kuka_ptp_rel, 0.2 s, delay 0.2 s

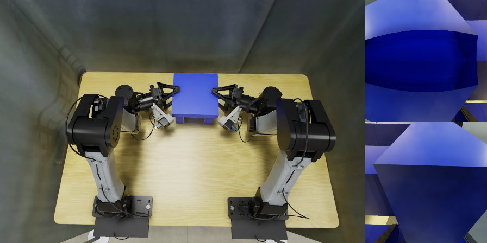R joints -2 122 41 80 -76 -92, 380 -83 112, 28 96 0, -3 1 100, 60. L joints -3 124 43 82 69 91, 388 51 107, 30 -95 0, 1 1 -100, 59. Camera 39 25 781, 33 1 -94, 1 -100 0

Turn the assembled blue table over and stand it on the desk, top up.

R: PTP_REL {A1 -2.49, A2 -2.25, A3 -0.63, A4 -1.56, A5 -2.67, A6 -0.20}
R: GRIP(60.1)
L: PTP_REL {A1 2.57, A2 -2.51, A3 -1.04, A4 -1.97, A5 2.75, A6 0.71}
L: GRIP(59.7)
